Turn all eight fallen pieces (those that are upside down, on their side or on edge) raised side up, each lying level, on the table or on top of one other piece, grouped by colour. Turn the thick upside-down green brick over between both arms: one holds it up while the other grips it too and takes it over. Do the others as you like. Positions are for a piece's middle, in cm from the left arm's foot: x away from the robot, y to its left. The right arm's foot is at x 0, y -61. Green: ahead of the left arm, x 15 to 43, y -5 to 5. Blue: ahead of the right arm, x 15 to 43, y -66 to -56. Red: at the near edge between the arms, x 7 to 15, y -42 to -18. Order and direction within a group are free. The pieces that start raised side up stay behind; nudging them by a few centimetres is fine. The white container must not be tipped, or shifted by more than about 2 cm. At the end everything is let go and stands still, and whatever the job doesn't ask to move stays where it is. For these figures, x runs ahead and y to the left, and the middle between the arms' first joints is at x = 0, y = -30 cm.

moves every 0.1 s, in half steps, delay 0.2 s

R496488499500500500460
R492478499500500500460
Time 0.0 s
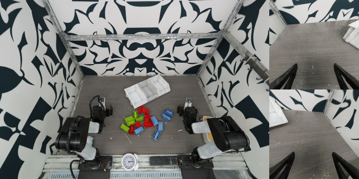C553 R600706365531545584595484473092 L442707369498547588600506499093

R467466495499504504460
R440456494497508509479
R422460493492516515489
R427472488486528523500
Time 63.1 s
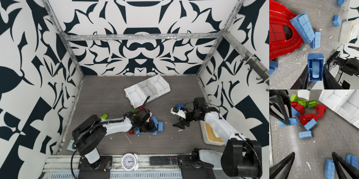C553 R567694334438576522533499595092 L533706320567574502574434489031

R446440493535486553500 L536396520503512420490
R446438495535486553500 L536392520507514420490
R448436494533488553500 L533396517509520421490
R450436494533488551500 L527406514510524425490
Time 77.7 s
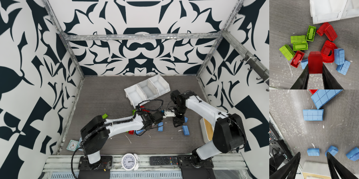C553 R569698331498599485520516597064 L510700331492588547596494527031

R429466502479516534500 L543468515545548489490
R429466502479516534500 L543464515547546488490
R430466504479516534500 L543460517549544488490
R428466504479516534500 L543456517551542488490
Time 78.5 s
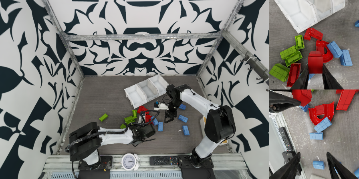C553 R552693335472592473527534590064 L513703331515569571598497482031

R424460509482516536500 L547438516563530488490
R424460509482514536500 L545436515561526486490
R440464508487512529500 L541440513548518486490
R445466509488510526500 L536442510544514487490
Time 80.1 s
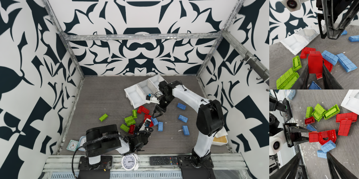C553 R533688339450580467530552580064 L519700334534525591590520461031

R478476504498500514500 L512470496506504487490
R478476504498500514500 L512472496506504489490
R482480503498500512500 L510480496505504491490
R488488500498500511500 L506484499503502491490
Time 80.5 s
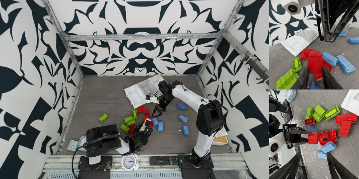C553 R532687340448579467530553580064 L520698334535522591590520461031

R494494499497500507500 L504490499501502494490
L502494500
hold
hold
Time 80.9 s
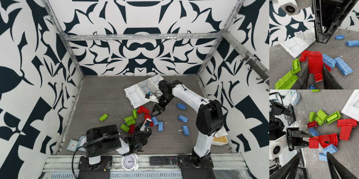C553 R530685340444576466527555579064 L521696333536520591590517460031

hold
hold
hold
hold
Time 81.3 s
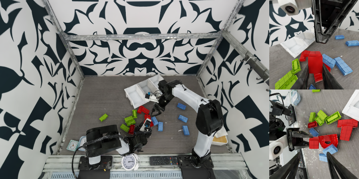C553 R530685340444576466527555579064 L521696333537519591590517460031

hold
hold
hold
hold
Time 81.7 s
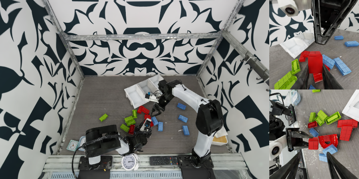C553 R530685340444576466526555579064 L521696333538519591590516459031

R495508495
R490516491 L500504500
R482530487
R474542480499502496500
R472544478
R475538486
R483530493
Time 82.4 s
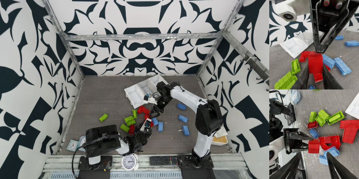C553 R527689338445576465525555579064 L521696333538519591590517459031

R487524496
R493518497
R497514496
R499512496500502498484
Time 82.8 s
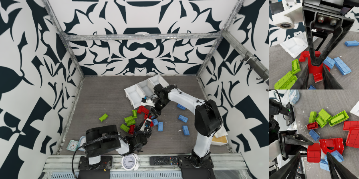C553 R524692337444576466526555579064 L521696333538520591590517459031

R501512494499502496484
R501512492499502496491
R501510494
R502504498
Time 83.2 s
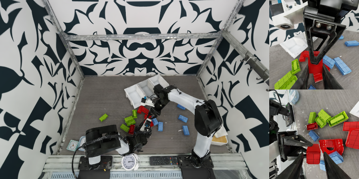C553 R524693337444576466526555579049 L521696333538520591590517459031

hold
R502498502502500500474
R502498500502500500474
R502496500502500500486
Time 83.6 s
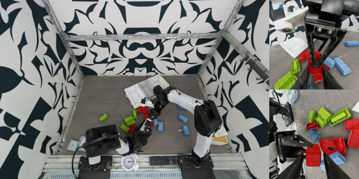C553 R524694336445576466527555579042 L521696333538520591590517459031

R502498500502500500492
R502496500502500500492
R502496500502500500492
hold
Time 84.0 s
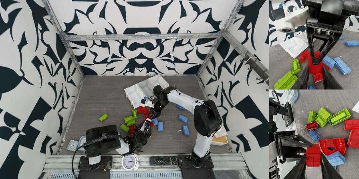C553 R524694336445576466527555579031 L521696333538520591590517459031

hold
L500500500500500500527
L500500500500500502527
L500500500500498502518
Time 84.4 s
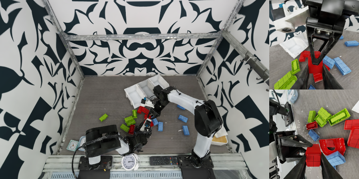C553 R524694336445576466528555579031 L521696333538519591590516459035

hold
hold
hold
L494494491
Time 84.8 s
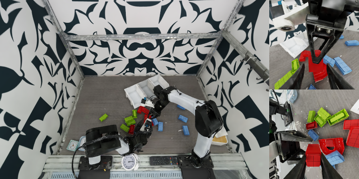C553 R524693336445577467528554580031 L521696333537520591590517459056

L491492481
R506492499 L466482477499502496500
R514486498 L438470478497502494500
R517486483 L414462496496504490500
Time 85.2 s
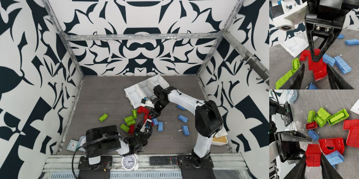C553 R524693336445577467528554580031 L520697332537520591589519459056

R517488471502498500490 L417460512496508488500
R518492463 L424472521494510491500
R514498461508498497490 L430480520499518494500
R512506464513498494490 L436482519503524495500
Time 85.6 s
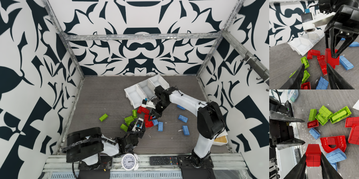C553 R526692333446577467528554580031 L507690332537519591591513461056

R509510466515496491490 L440484518506526497500
R507512470518496487490 L448474517512530496500
R508514474522498484490 L456464515518532497500
R510518474524498484490 L458468513518532499500
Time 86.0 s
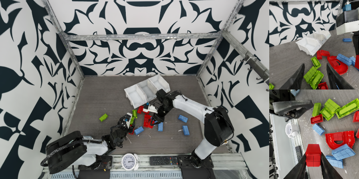C553 R528692326448580469527550583031 L492687339538518591591509460056

R510518474526500484490 L462464512520534501500
R509518478526500484490 L464458512525536502500
R507520481525500482490 L465458510527536504500
R507520483527500481490 L469458507527536506500
